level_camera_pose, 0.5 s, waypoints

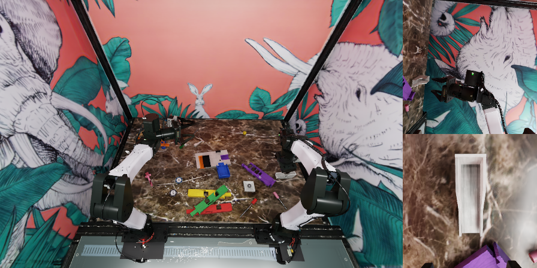R 441 763 415, 27 96 3, 7 1 -100, 55. L -39 574 508, 94 11 33, 7 -99 13, 78. Camera 874, 1 77 64, 100 -1 0
R610691354527596503507501400055 L490643377594511533507401513078

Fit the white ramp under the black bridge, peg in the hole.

R618712353529596502507500400054 L490643377594511534507401513079
